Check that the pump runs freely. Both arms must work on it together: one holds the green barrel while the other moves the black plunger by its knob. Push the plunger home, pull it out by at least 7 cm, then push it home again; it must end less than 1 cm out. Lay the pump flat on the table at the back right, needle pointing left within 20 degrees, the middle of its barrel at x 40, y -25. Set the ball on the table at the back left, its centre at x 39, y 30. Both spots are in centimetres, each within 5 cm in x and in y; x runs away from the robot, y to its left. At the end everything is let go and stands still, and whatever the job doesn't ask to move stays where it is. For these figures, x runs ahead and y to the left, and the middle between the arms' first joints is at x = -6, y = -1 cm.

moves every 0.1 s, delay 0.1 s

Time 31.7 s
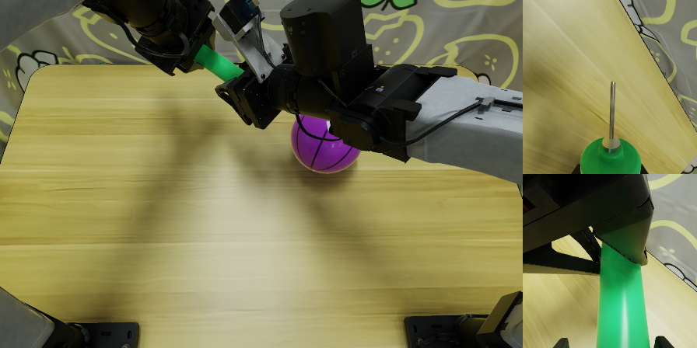C567 R490595327432551552561500579053 L479596338528589536556454569030

R503501503500500500464
R501501501500500500479
R499501499500499500487
R499501499500499500487
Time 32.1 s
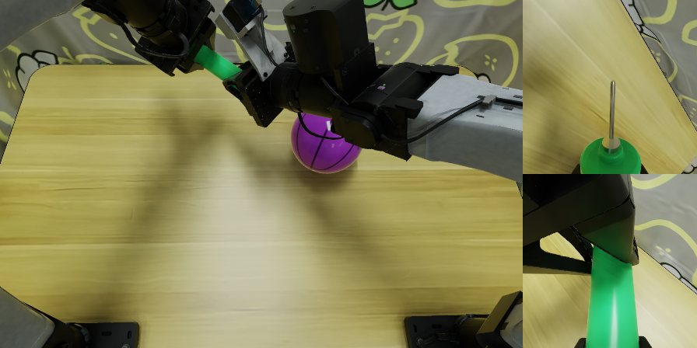C567 R491595328433551553562500579030 L479596338528589536556455570030

R499501499500499500487
L500499501500500499540
L500499501500500499540
R504500501 L499497500500500500540
R508500502500498500490 L497495500500500500526
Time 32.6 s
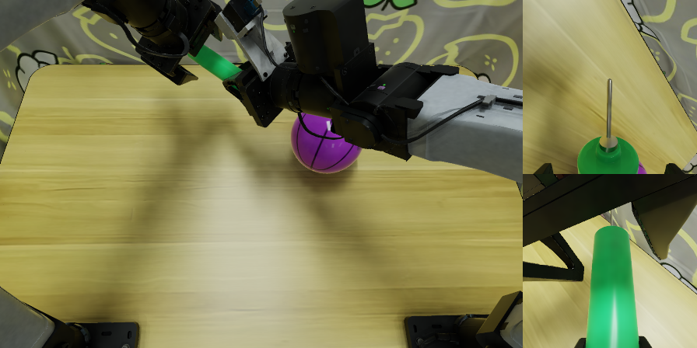C567 R490595328432551553561500579030 L480596338529589536556454569071

R522499506500495500490 L494490498500500500520
R533498509500493500490 L490484497500500500507
R549495511500489501490 L488478494501502500500
R558488509500485501490 L487472493503504501500
